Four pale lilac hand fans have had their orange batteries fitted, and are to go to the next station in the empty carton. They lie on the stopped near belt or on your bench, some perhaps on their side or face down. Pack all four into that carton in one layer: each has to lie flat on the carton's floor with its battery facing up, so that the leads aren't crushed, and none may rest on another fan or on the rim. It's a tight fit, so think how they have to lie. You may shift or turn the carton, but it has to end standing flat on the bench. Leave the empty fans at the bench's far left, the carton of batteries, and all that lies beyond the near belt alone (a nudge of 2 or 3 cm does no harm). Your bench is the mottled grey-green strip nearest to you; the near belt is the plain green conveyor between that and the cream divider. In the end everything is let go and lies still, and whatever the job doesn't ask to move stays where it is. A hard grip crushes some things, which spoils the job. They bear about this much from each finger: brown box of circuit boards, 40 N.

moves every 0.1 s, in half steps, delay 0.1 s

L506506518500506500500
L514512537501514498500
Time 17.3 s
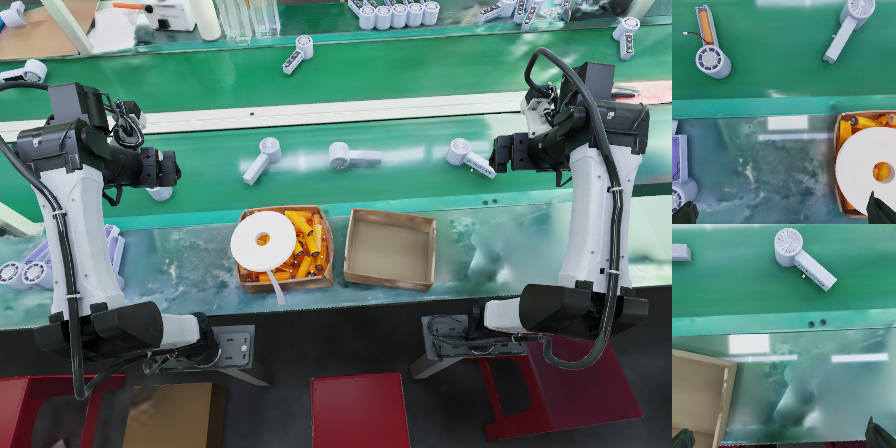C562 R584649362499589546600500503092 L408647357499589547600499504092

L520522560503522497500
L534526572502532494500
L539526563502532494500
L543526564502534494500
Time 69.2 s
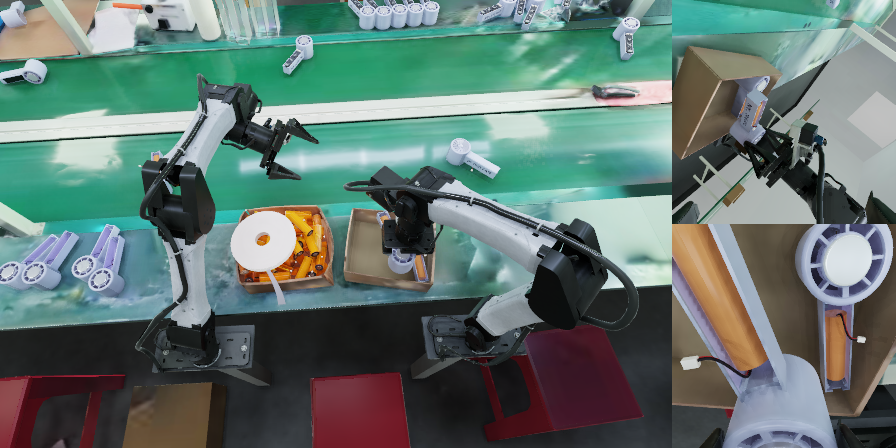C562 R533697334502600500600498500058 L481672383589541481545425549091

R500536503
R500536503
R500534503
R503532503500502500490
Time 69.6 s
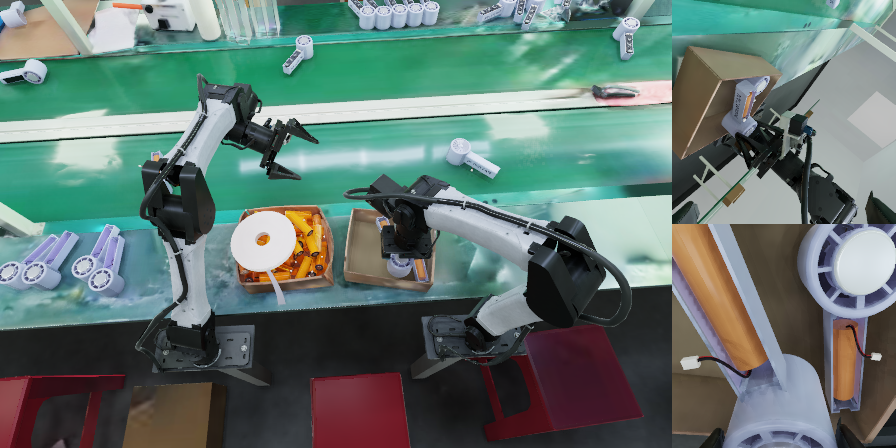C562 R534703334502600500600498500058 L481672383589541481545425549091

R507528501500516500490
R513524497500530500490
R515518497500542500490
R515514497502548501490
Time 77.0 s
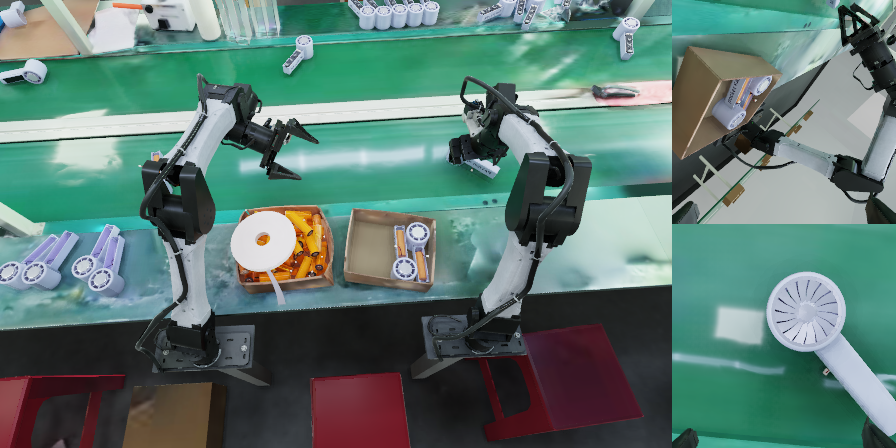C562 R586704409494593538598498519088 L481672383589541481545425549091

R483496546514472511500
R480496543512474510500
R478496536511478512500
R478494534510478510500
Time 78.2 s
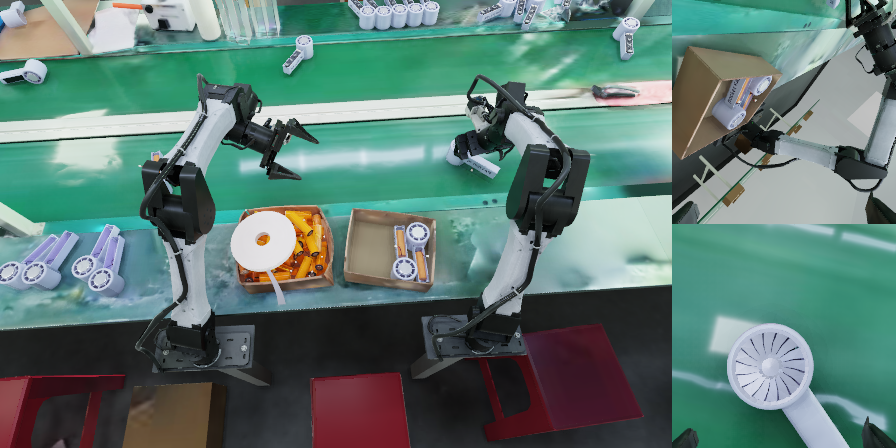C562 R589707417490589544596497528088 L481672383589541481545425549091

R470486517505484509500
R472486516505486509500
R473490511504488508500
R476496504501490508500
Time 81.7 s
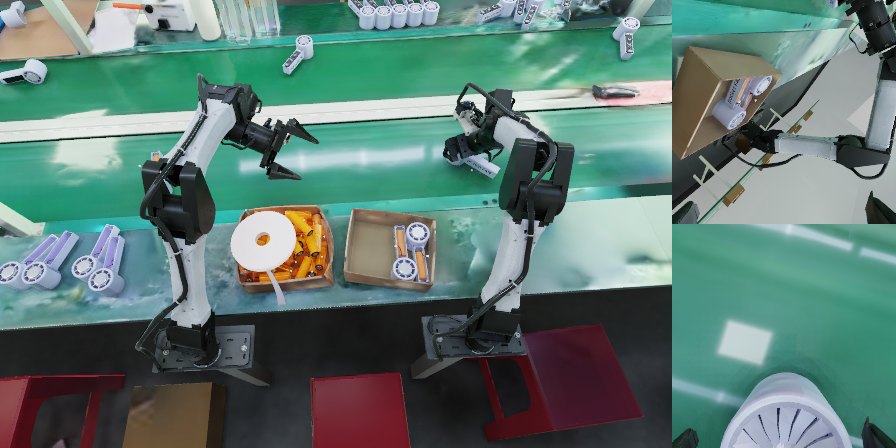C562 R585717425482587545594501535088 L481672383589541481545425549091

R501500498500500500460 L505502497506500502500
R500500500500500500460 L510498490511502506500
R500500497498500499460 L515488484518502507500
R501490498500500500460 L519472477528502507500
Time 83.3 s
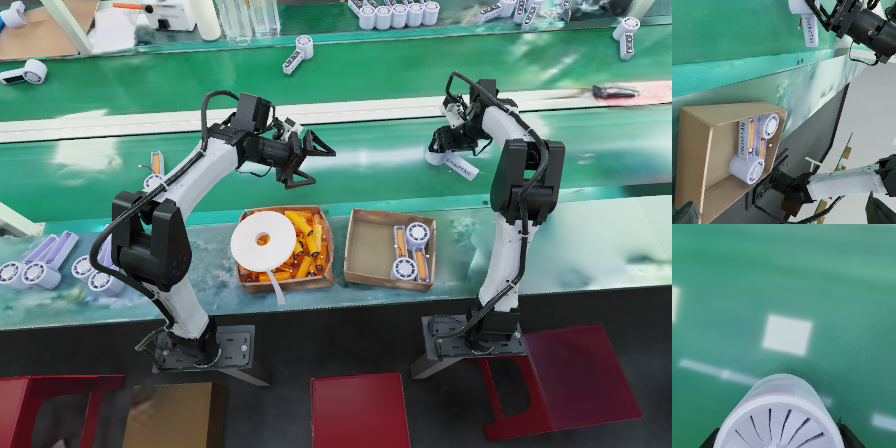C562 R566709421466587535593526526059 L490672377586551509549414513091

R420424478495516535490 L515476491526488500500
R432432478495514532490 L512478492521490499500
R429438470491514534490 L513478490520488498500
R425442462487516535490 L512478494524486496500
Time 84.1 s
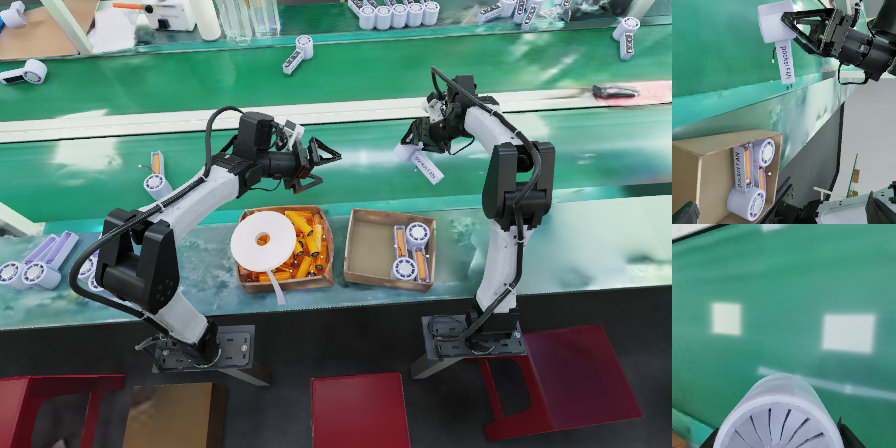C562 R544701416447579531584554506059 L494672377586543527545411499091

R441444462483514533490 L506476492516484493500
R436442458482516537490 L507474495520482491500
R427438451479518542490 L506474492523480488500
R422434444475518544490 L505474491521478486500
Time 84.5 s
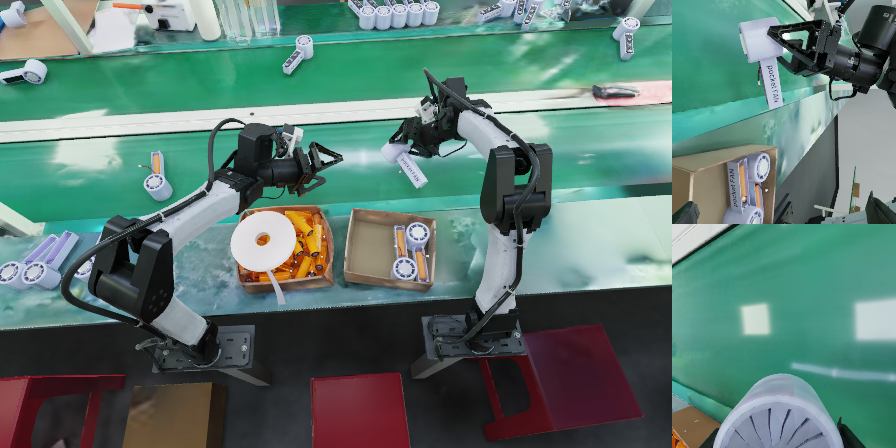C562 R534697412438573529575566494059 L495672376586535536540409493091

R426432442472518544490 L501476493518478484500
R433434440469518544490 L498476493517478483500
R441434439468518546490 L494476492516476480500
R444434436466518545490 L493476489516476480500
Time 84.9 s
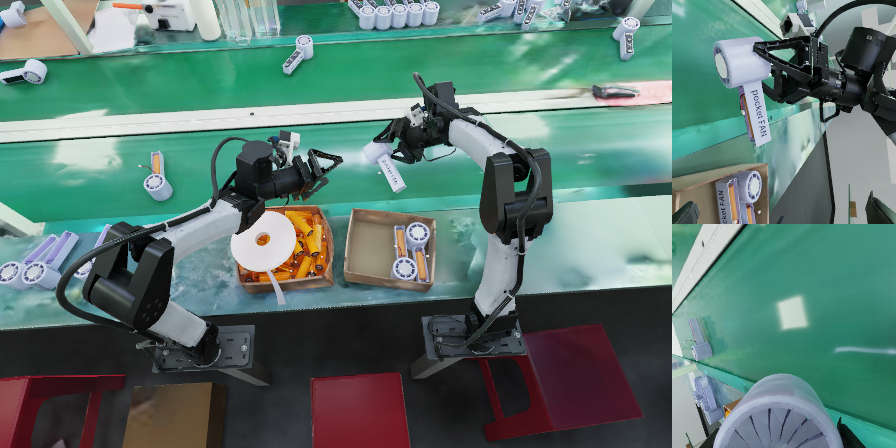C562 R523691406427562527558578478059 L495671375585523547533406487091

R448432434463516545490 L490474490515476479500
R452432432463514545490 L488474490513476477500
R460430429465512546490 L486474491512478476500
R465432425462512546490 L486474491509478476500
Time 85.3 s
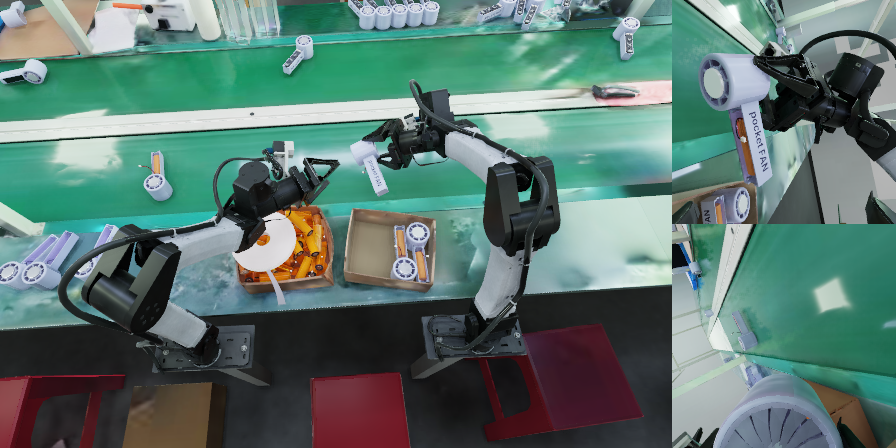C562 R514683399417549526538584462059 L494670373582510556523404482091

R480448440471506533490 L491478495505484484500
R487452440470504530490 L494486498503486487500
R491454444477504528490 L496484499504488488500
R493454442479504526490 L497486497503490490500
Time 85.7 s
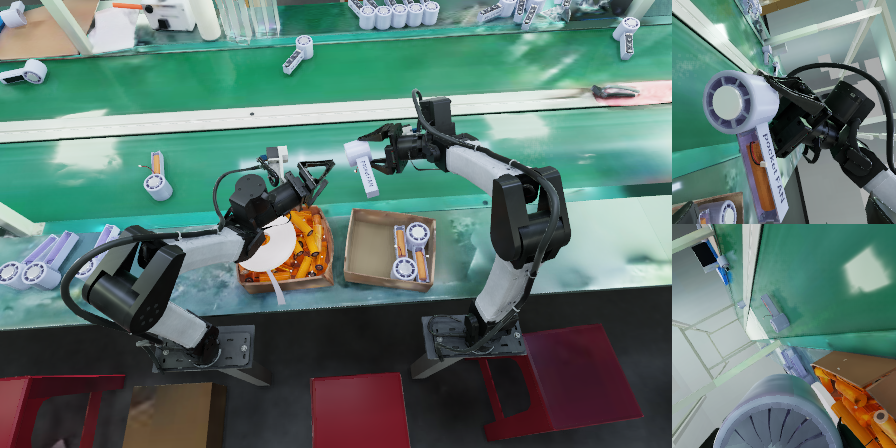C562 R511678393411538525522584450059 L493668373580502561517403480091

R494458451482502522490 L498494499501490493500
R497464456485500519490 L502494501502492494500
R500470459487500515490 L503494503502494494500
R500474459490498512490 L503496503501494496500
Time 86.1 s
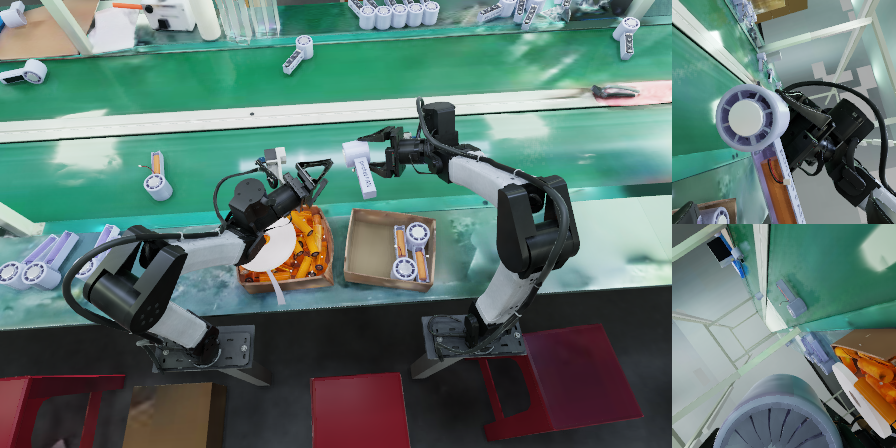C562 R510674389408531524513581443059 L492668373578499562515403480091

R499472460493498512490 L504494501501494496500
R500470462496498512490 L504492501504494495500
R500472462496498512490 L504492501504494495500
R501474464495498509490 L503494500503496497500
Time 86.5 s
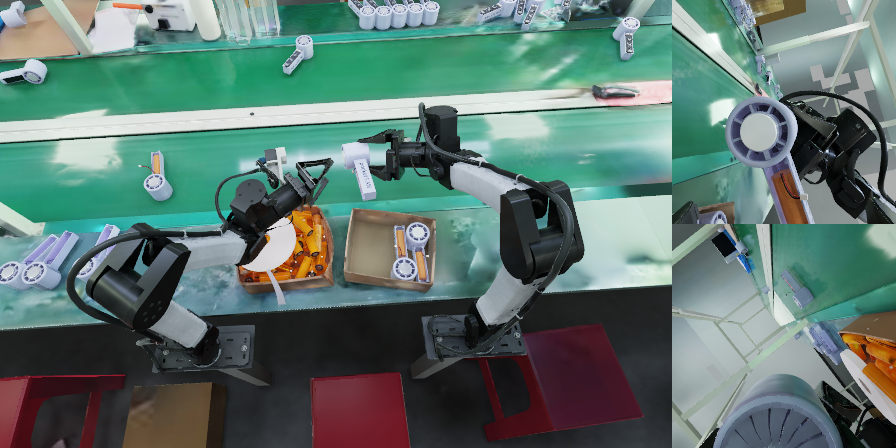C562 R509672386407527523508580440059 L493668373577498563514403480091

R500480469496498507490 L503496500
R503482474 L500496500
R503486477
R505486478
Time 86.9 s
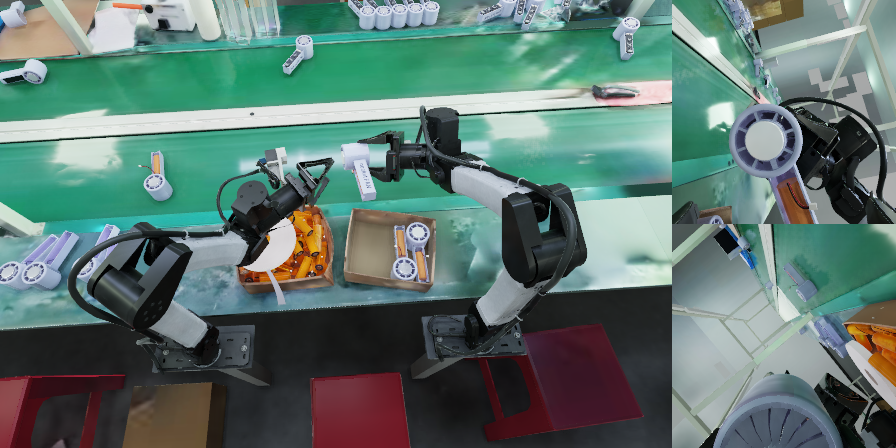C562 R509671385406525522506578438059 L493668373576497564513403480091

R505484478
R504484480
R503486484
R502492491
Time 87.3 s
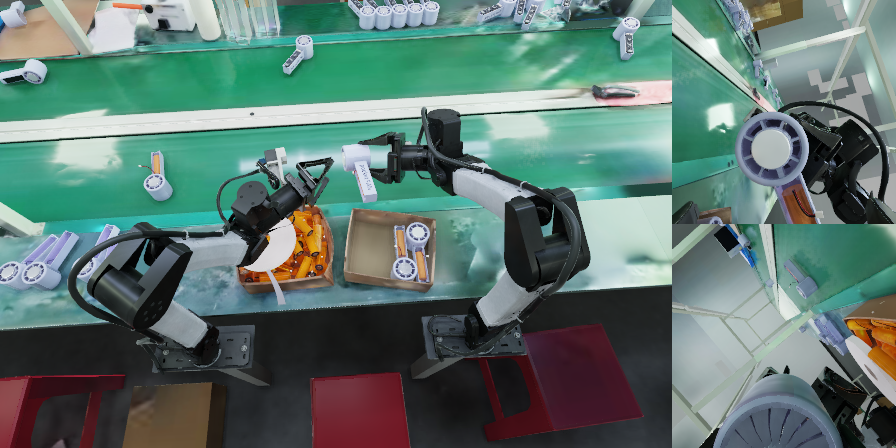C562 R509669383406524522506579439059 L493668373576497565513403480091

R501502496
hold
hold
hold
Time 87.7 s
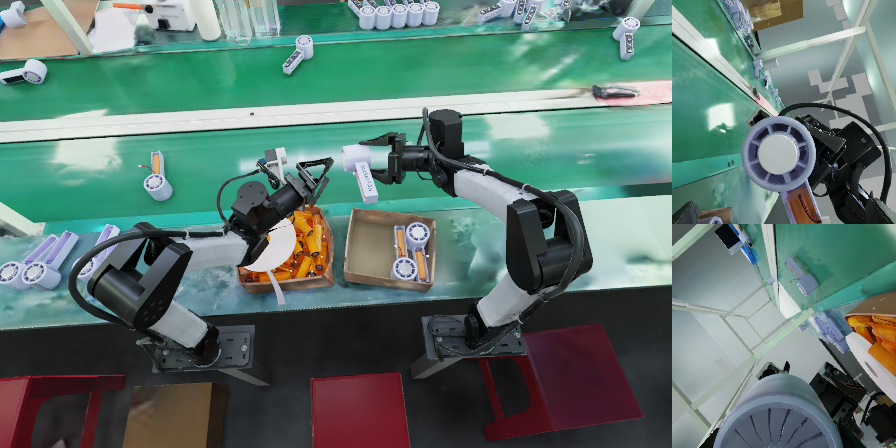C562 R510669382405524522506579439059 L493668373576497565513403480091

hold
L517502511500498497500
L531506522499498494500
L529504524499498494500
L526482531502496491500
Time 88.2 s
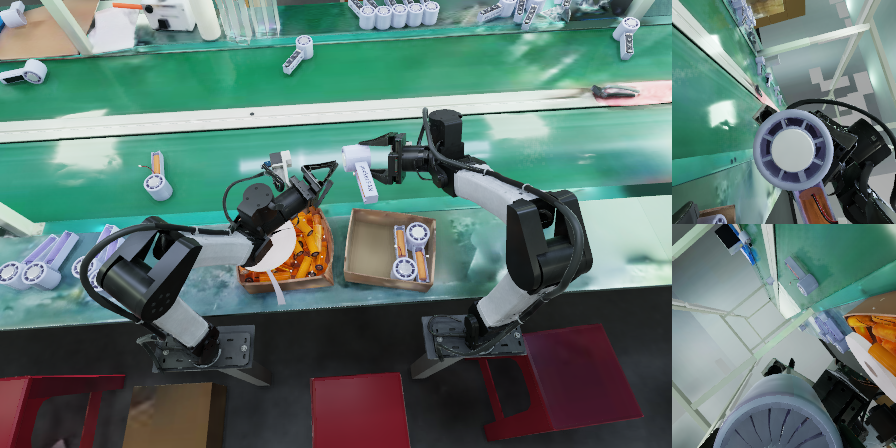C562 R510669382405524522506579439059 L496673374577499564513402483091

L525466533506496492500
L527464533506496492500
L521470528505498494500
L518474525505498494500
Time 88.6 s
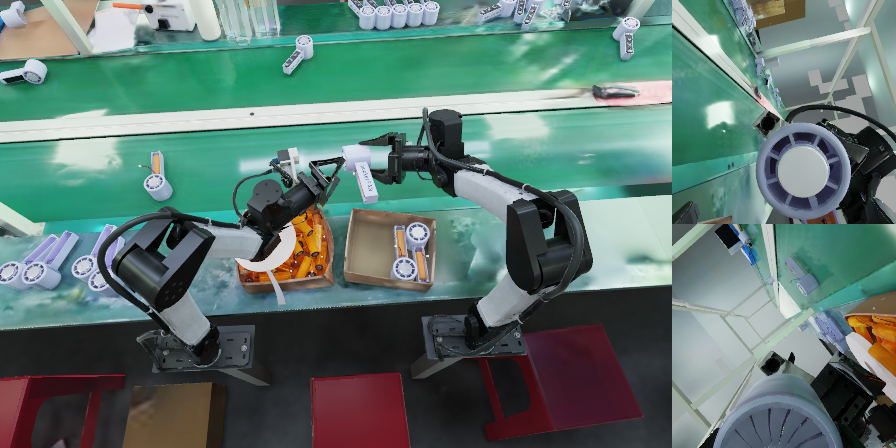C562 R510669382405524522506579439059 L500672377576497565512402482091

L517474524504498495500
L519472524505498497500
L519470524507498495500
L516474521505498497500
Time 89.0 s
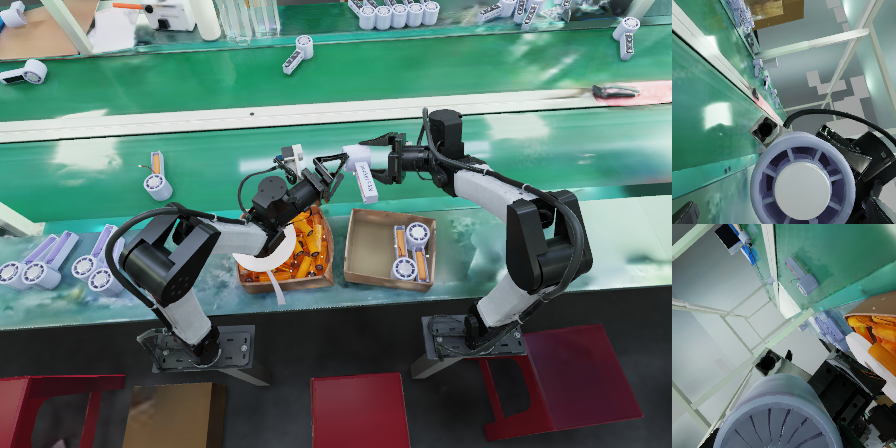C562 R510669382405524522506579439059 L502671380576496565511402482091

L513480519
L510476516
L509476515
L507478513
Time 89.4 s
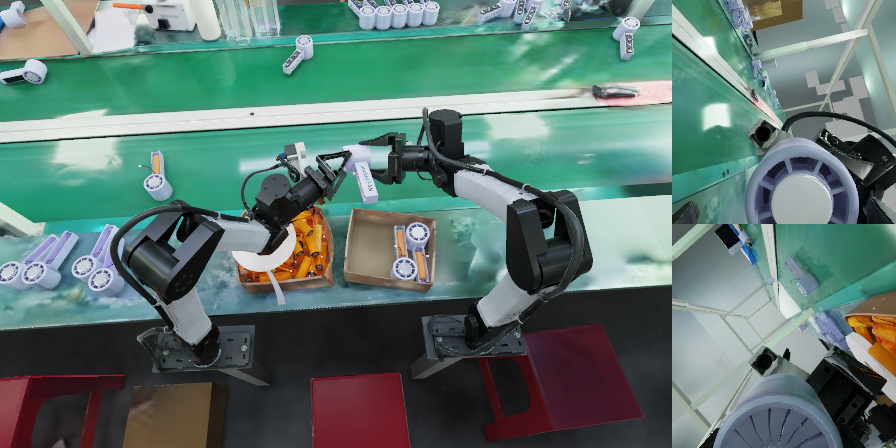C562 R510669382405524522506579439059 L503671380576496565510402481091

L506478512
L506480512
L507480511
L504482508
L503490505
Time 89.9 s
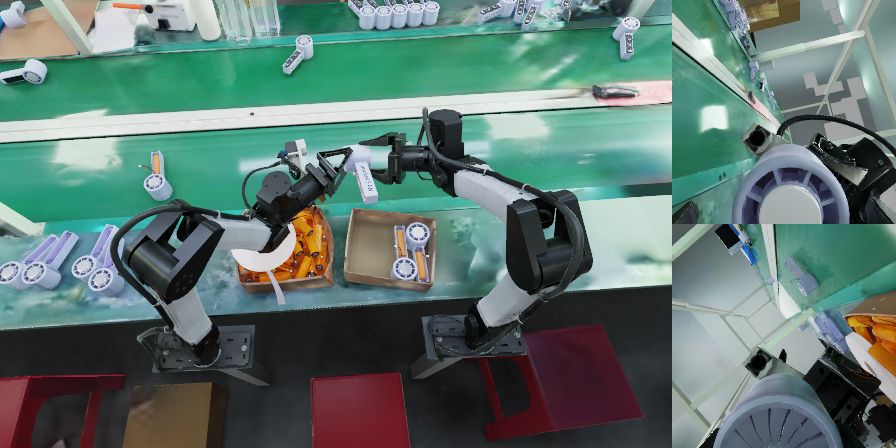C562 R510669382405524522506579439059 L503669382576494565510402480091

L500496503
hold
hold
hold
L500500500500500500460
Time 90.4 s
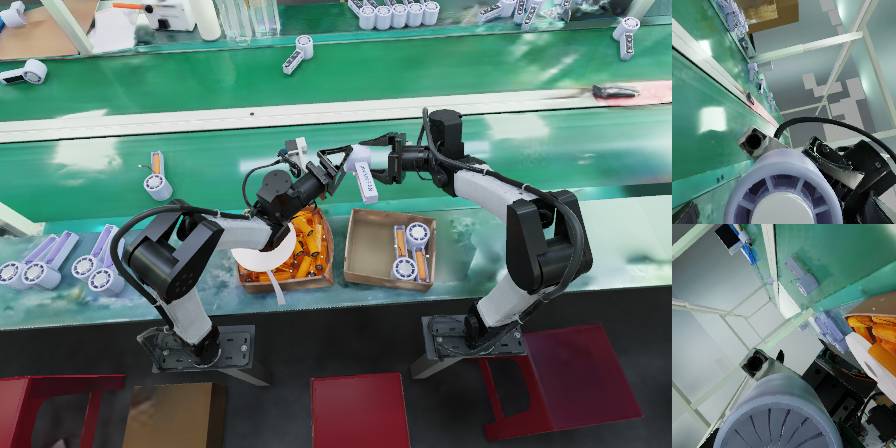C562 R510669382405524522506579439059 L504668382576494565510402480091

L500500500500500500460
L500500500500500500460
L500500500500500500460
L500500500500500500460
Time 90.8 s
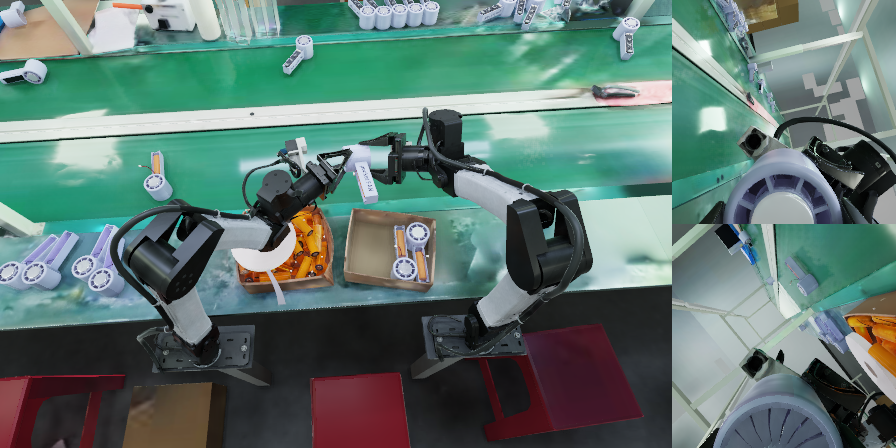C562 R510669382405524522506579439059 L504668382576494565510402480059

L500500500500500500460
R500500500500500500534
R500500500500500500534
R515496497500500500526
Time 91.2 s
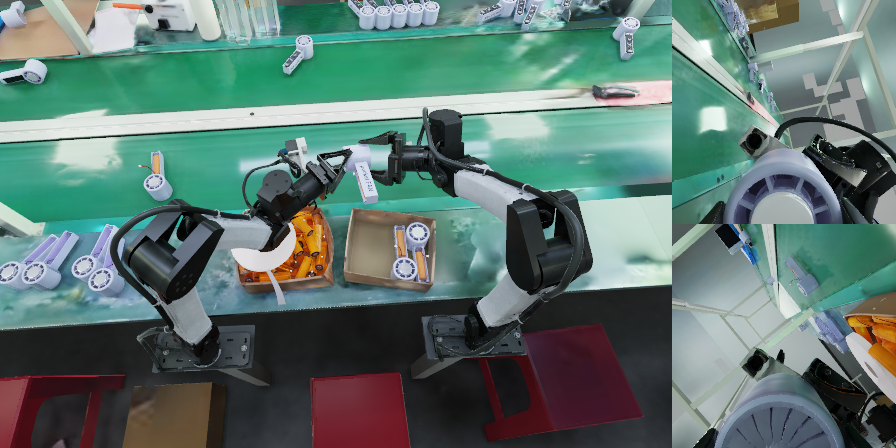C562 R510669383405524522506579439090 L504669382576495565510402481059

R528494494 L498494499
R549488488 L498492499
R568484486 L498492499
R569488489 L500498513498498506490
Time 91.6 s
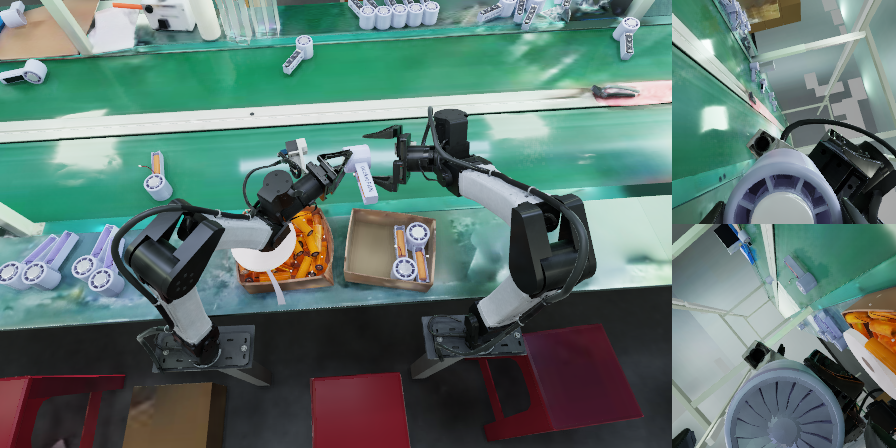C562 R515667381406525522506578438091 L504669382576495565510402481059

R560490492507498501500 L500504526497496513490
R565500499511500496500 L515500535496494520490
R577506506515502494500 L531494541498492527490
R559498510517500495500 L523488532503492518490
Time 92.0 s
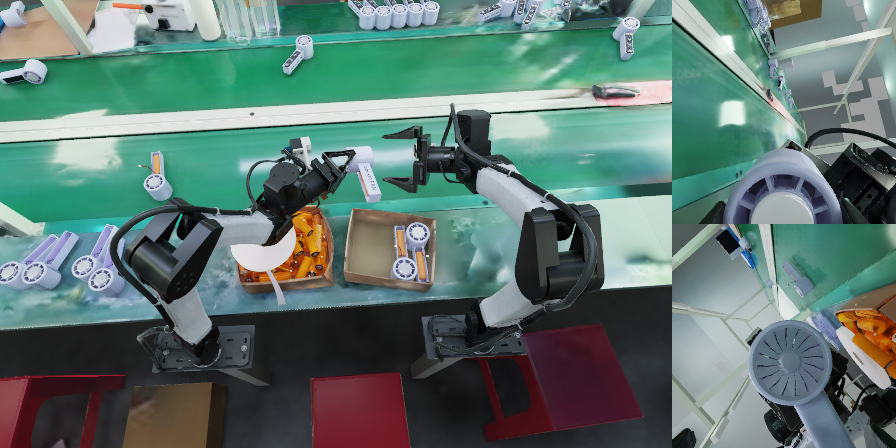C562 R526669380407527524506578437091 L506673386574510566522403490059

R557492513520498498500 L532492524502494523490
R561490514518496497500 L542512521495494532490
R570490518515498497500 L549516516493494541490
R566492520518496497500 L550510512497496542490
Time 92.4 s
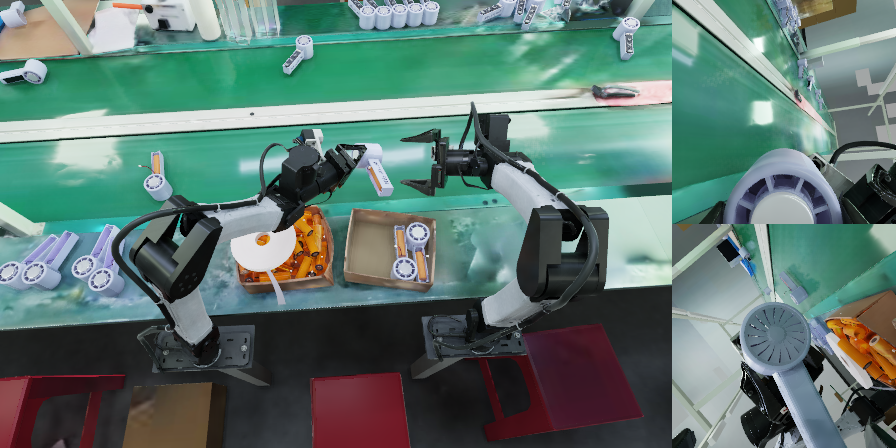C562 R536670380408528525507578438091 L513676389570527566539408496059

R554490516516494500500 L542506503499496543490
R547486512514492501500 L537506499499496546490
R541480510515492504500 L529508490499498546490
R538478510513494506500 L524508486499500546490
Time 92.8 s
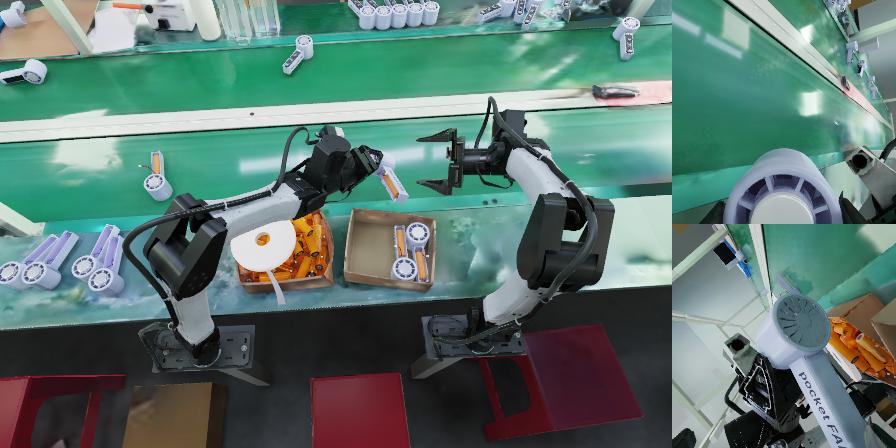C562 R544670380407529523509577437091 L520680386560549563562422502059

R534474509512496507500 L514508480499502546490
R531472510509496508500 L511508478502502545490
R525474510509496508500 L504508473502504545490
R523476513512498507500 L502508468500506547490
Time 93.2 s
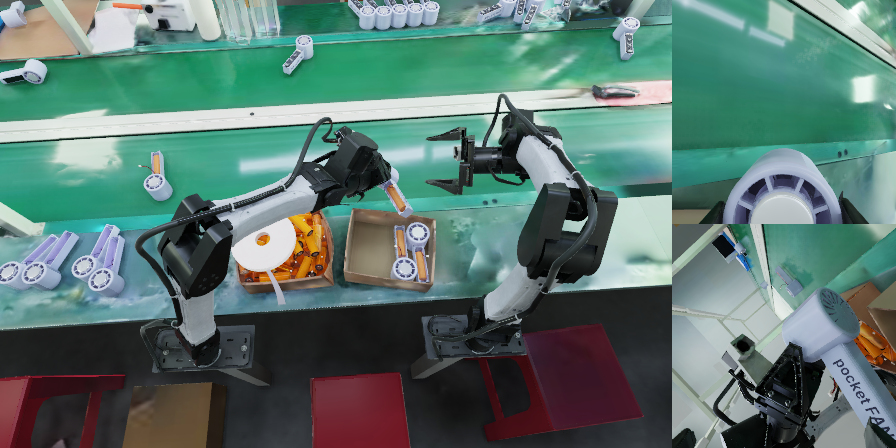C562 R547667378406527520508576436091 L522683380546567558581441504059

R517484517512500507500 L494508467500506547490
R513486516509502505500 L491506467503508547490
R511490514503502505500 L485506465503508547490
R510492513 L482506462502508548490
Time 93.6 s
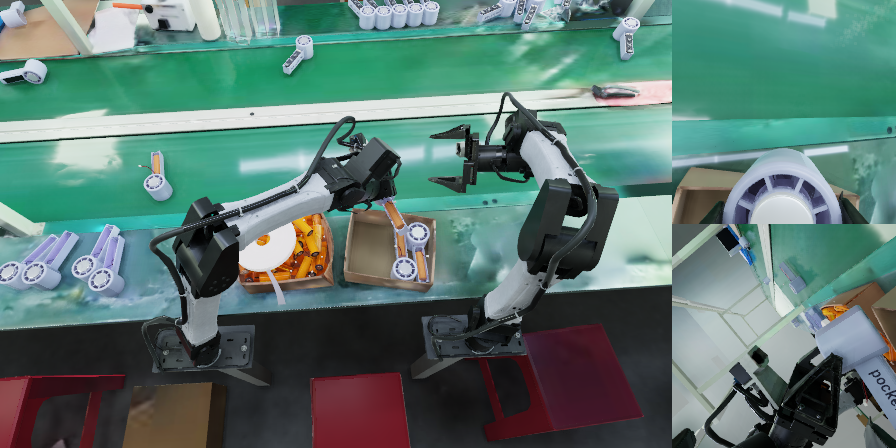C562 R548666379405525520508579439091 L520685371530580552594465501059

R510492513 L478506464503510547490
R511492514 L478506469503510541490
R510494510 L481504482505506532490
R505496507 L483508489504504527490
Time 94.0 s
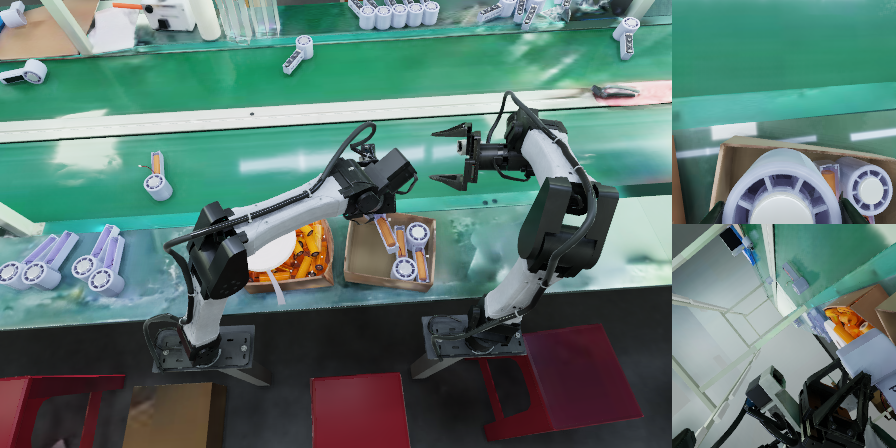C562 R549665380405524521507580440091 L517686363514587548599487495059

L485512493505504522490
L485516493504504521490
L487514494503504518490
L487514494503502518490
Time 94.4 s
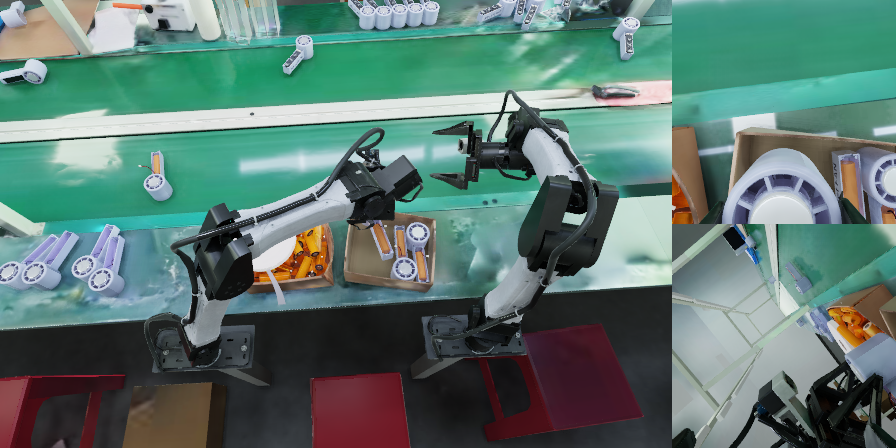C562 R549665381405523521506580440091 L516688361507588548600496493059

L488510498504502514490
L493512502502500510490
L493516505502500507490
L493518505502500507490
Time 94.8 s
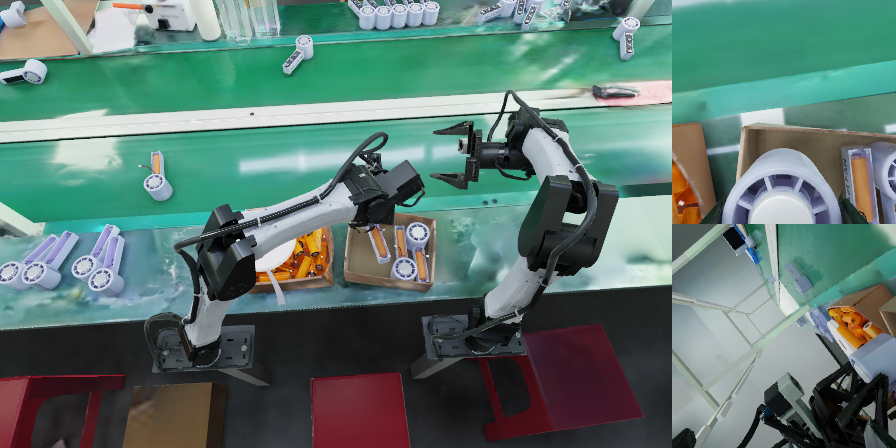C562 R549665381405523521506580440091 L515689360504588548600500492059

L492516504502500507490
L492516504502500507490
L490516502502498507490
L490518502502498507490
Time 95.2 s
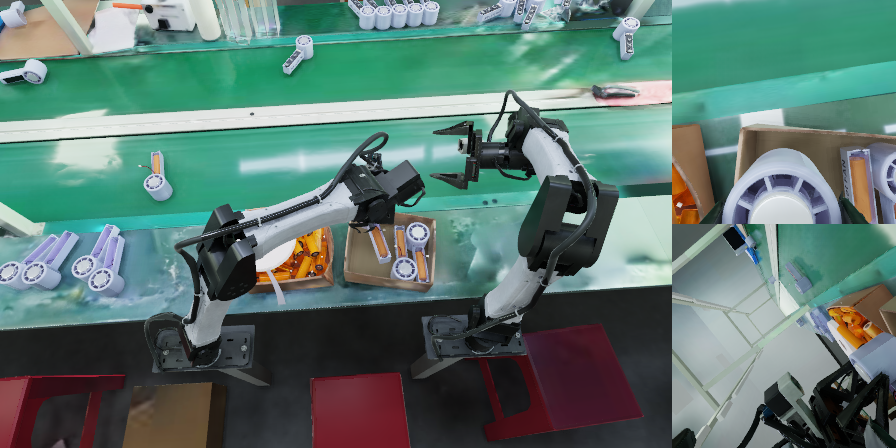C562 R550665381405523521506580440091 L516689360505587548600499491059

L490518502502498507490
L489518501501500508490
L491516498499500507490
L496510499
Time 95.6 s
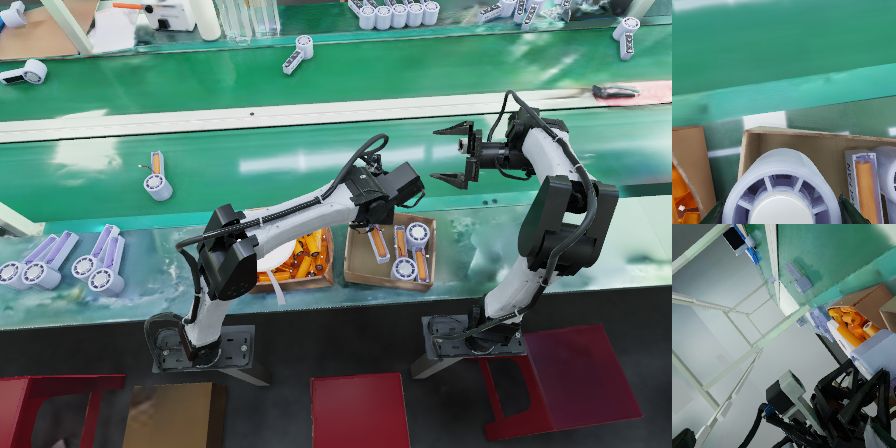C562 R550665381405523521506580440091 L515690361503587549600502492059

L497504497
L498502499
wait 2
L506500492502500501490
L516502487505502504490
